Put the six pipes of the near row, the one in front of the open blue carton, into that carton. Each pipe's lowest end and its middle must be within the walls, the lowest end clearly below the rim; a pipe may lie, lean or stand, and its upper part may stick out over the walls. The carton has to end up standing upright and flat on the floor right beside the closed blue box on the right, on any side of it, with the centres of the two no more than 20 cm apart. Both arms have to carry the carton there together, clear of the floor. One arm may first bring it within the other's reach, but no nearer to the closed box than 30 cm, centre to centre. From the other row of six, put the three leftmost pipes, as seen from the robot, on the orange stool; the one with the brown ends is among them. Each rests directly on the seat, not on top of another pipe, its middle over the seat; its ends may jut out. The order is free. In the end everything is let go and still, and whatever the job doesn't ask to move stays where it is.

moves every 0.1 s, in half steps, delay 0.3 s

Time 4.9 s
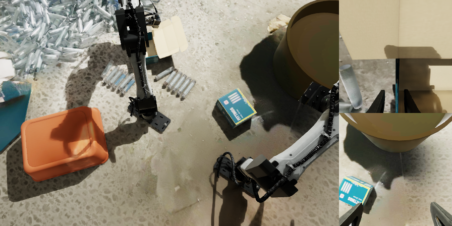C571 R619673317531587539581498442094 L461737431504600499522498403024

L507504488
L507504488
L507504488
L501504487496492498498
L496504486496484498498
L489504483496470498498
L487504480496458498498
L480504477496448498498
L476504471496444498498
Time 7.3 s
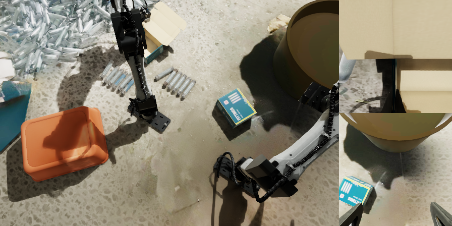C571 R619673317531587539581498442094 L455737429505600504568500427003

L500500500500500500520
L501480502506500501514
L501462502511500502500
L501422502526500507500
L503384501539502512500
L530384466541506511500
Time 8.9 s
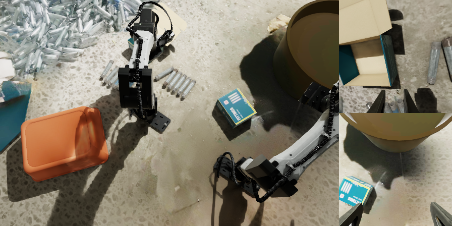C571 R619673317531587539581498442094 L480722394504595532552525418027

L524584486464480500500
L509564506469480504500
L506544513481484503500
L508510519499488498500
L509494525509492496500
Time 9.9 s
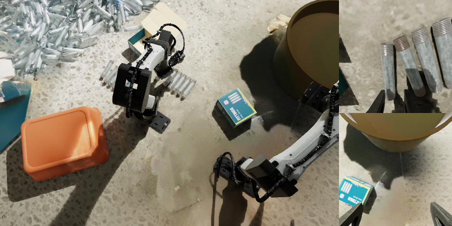C571 R619673317531587539581498442094 L490739380504599512552508415028

L507488522511496498500
L509488521509496496500
L509488521509496496500
L509488521511496495500
L509488521511496495500
L509488521511496495500
L509488521511496495500
L509488521509496496500
L508488519509496496500
L506488516508496497500
L506490513506498498500
L505490511506498498500
L505490511506500498500
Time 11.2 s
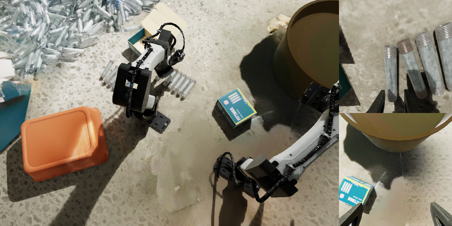C571 R619673317531587539581498442094 L490739381505599513554509416028

L504492509506500498500
L504492509506500498500
L504492509506500498500
L504492509
L504492509
L504492507
L504492507
L502492506
L501494504
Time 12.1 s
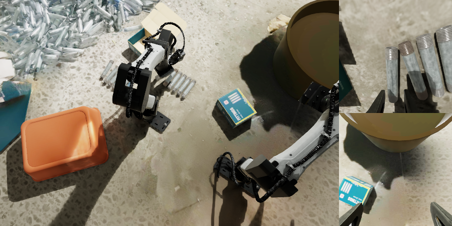C571 R619673317531587539581498442094 L491738382505599515554510416028

L501496504
L499496503
L499496503
L501508504494496502500
L500518507485494503500
L499528506480494506500
L498532501478496507500
L496530498480496506500
L494528499482496505500
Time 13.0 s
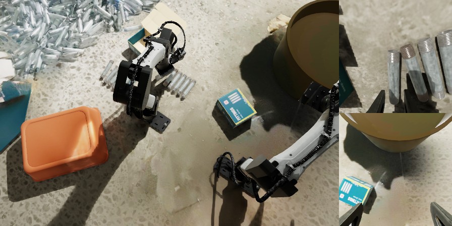C571 R619673317531587539581498442094 L492739383504599512554508416028

L494528499482498505500
L495526496482498505500
L494522494486498504500
L494518494488498503500
L493514493491498504481
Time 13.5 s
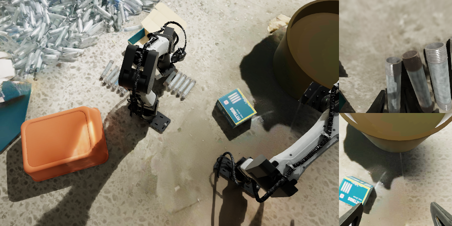C571 R619673317531587539581498442094 L492744384501600502555501416028

L493510493492498503481
L494508492494498502490
L494508492494498502490
L494508492494498502490
L492484498506498498490
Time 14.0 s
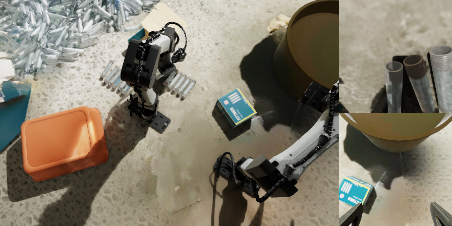C571 R619673317531587539581498442094 L492746384500600498555499416019

L488462503520498494490
L482422512538498489490
L476396514550500488490
L451388506545490492490
L427394496534480497490
L398420484512456499490
L383436480500442500490
L377456471493432497490
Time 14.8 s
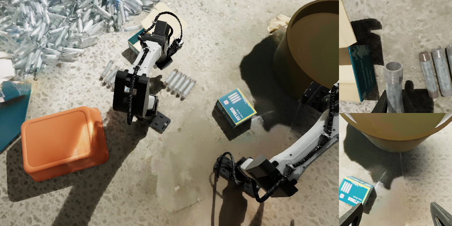C571 R619673317531587539581498442094 L488727390507595531561521423019

L378468461494426494490
L385472454497424492490
L390468454500422493490
L395468450502420492490
L397472446501418490490
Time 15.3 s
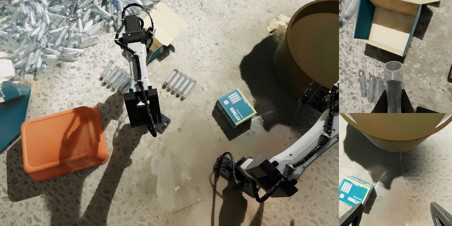C571 R619673317531587539581498442094 L463715388493593536588523458019

L402480436502418489490
L405488429503418491490
L413494416504418492490
L418496410504420492490
L422498398506418494490
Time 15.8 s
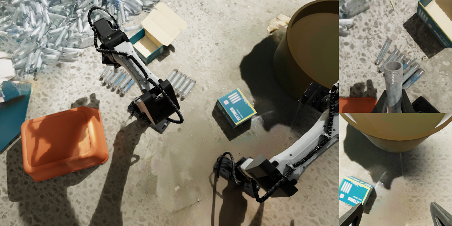C571 R619673317531587539581498442094 L440709378477593530597520513019

L424498390505418497490
L428500382503418491490
L428500375500418486490
L431498371501420480490
L437500366501422476490
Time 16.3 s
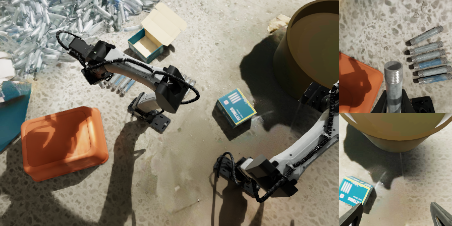C571 R619673317531587539581498442094 L422708357466593516574516565019

L447502362505424475490
L453504361505426475490
L459506359509426477490
L458506362510428479490
L461508362511428483490
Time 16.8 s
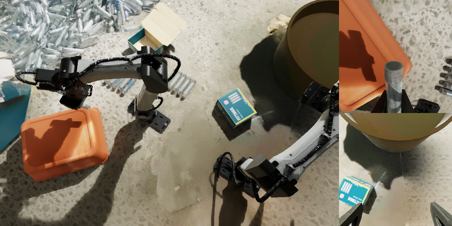C571 R619673317531587539581498442094 L406707329474596499529509595019

L462508364512428485490
L478536395513442479490
L489560426515454473490
L508574468518474469490
L515572490516486470490
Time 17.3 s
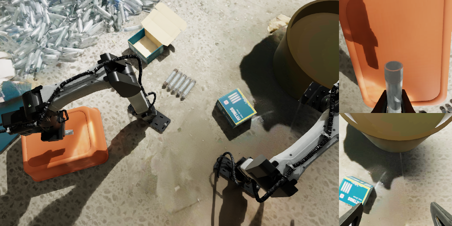C571 R619673317531587539581498442094 L393707299482598493482504598019

L520554501512492475490
L518542502511494481490
L518528502509496484490
L518520502507496486490
L518514502507496488490
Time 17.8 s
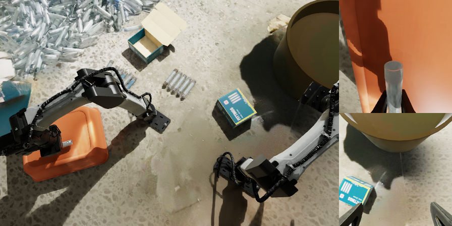C571 R619673317531587539581498442094 L391718292496600498468500595019

L517514501505498489490
L517514501505498489490
L517514501505498489490
L517514501505498489490
L517514501505498489490
L517514501505498489490
L516514502505498489490
L513510501504498492490
L510506501503498493490
L510506501504498495490
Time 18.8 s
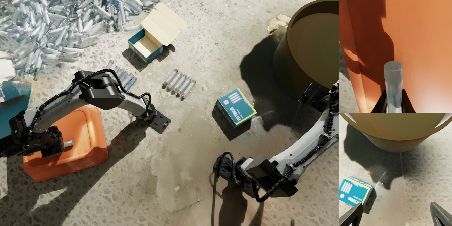C571 R619673317531587539581498442094 L391721293499600500468500595019

L510506501504498495490
L510504501
L510504501
L508504502
L507504503
L507504503
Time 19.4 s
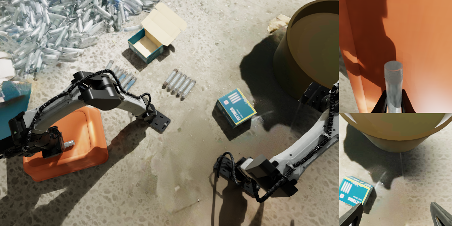C571 R619673317531587539581498442094 L392721292500600500467500594019

L507504503
L507504503
L507504503
L507504503
L506504501
L504504502
L504504502
L504504502
L504504502501500497514
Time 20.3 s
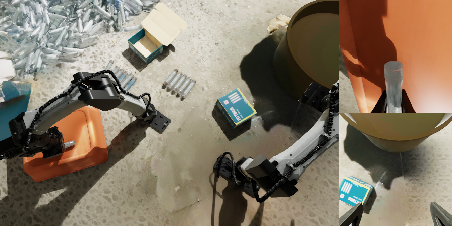C571 R619673317531587539581498442094 L392721292501600501467499594019

L504504502501500497511
L503504501501500497507
hold
hold
hold
L498482501497500507500
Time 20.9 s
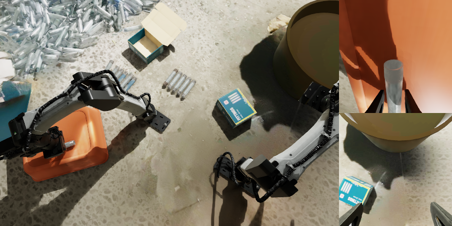C571 R619673317531587539581498442094 L393721293502600501467499594030

L498460501492500513500
L499420506485504527500
L499380510477506542500
L519384557478524543500
L535414599481542537500
L542460638486558526500
L536484644487566523500
L536490640489566527500
L533486636492566534500
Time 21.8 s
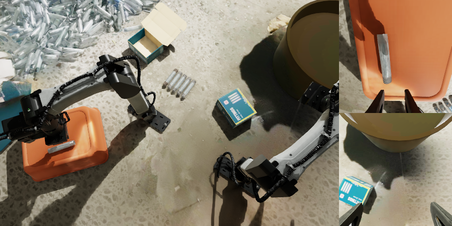C571 R619673317531587539581498442094 L399706303486599495476502597030

L533482636493566541500
L535482638497566543500
L539482638504568543500
L542484635509568542500
L550486635512568533500
